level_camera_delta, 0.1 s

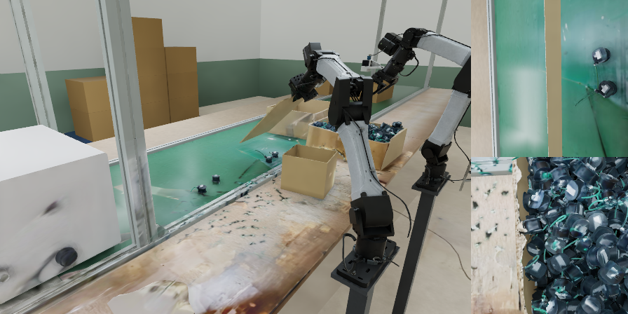R 581 197 1272, -35 88 31, 68 1 73, 95. L 231 209 1188, -24 64 73, 53 72 -45, 4. Camera 513, 0 36 93, 100 0 0

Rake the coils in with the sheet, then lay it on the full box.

R500500500 L497508499498498501496
